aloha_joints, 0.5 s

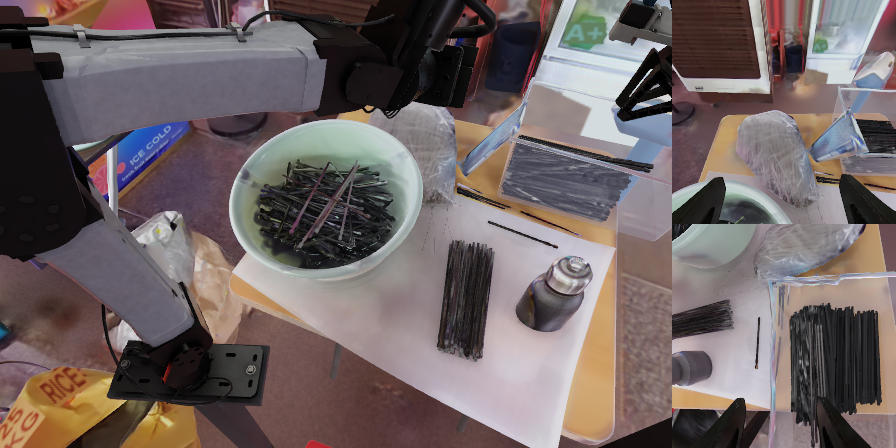R joints 17 100 97 -72 -30 -43, 333 -214 221, 8 54 -84, 90 -40 -18, 51. L joints -56 86 72 -16 -32 -17, 323 85 288, 86 -31 -41, -34 -94 1, 83. Camera -185 172 574, 63 5 -78, 5 -100 -3
[-0.971, 1.493, 1.262, -0.272, -0.563, -0.296, 0.91, 0.290, 1.747, 1.691, -1.251, -0.521, -0.743, 0.55]

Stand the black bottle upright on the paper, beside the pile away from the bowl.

done
